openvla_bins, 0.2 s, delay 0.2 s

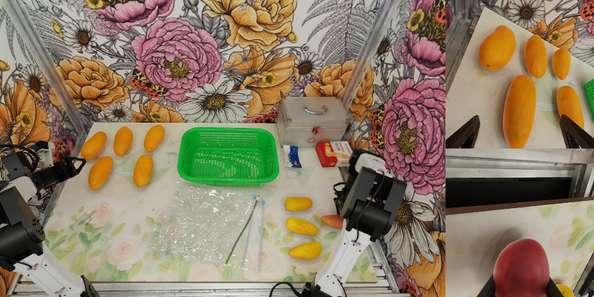R 417 247 906, -4 88 47, 2 47 -88, 43. L -532 63 939, 26 -27 93, 88 -34 -34, 89. Camera 878, 1 -65 -76

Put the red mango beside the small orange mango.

127 126 126 129 127 126 174 128 128 128 128 128 128 235
